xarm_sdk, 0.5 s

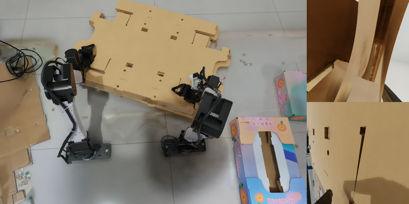R 269 -221 52, 47 63 -61, -13 -63 -76, 67. L 545 213 51, 87 -36 -33, 34 -5 94, 56. Camera -146 -32 1007, 36 -6 -93, -7 -100 4
right.set_servo_cartesian([269.5, -221.1, 51.9, -128.8, -12.4, -26.9])
right.set_gripper_position(621)
left.set_servo_cartesian([544.5, 213.4, 51.1, 109.6, 4.4, 69.2])
left.set_gripper_position(522)

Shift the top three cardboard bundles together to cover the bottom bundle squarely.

right.set_servo_cartesian([260.8, -215.6, 46.6, -125.5, -4.9, -30.3])
right.set_gripper_position(613)
left.set_servo_cartesian([552.9, 233.8, 61.8, 114.1, -2.4, 71.3])
left.set_gripper_position(581)
